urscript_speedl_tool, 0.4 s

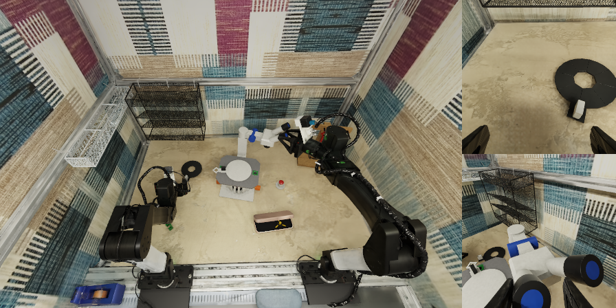R 205 545 535, -71 16 69, 70 2 72, 47. L -286 802 488, -18 46 87, 98 9 16, 93. Camera 884, -1 77 63, 100 1 0

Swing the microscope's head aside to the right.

speedl(in_tool([0.000, 0.027, 0.008, 0.08, 0.01, -0.01]), a=5) # right
rq_move(130) # right
speedl(in_tool([0.000, 0.000, 0.000, 0.00, 0.00, 0.00]), a=5) # left
rq_move(0) # left
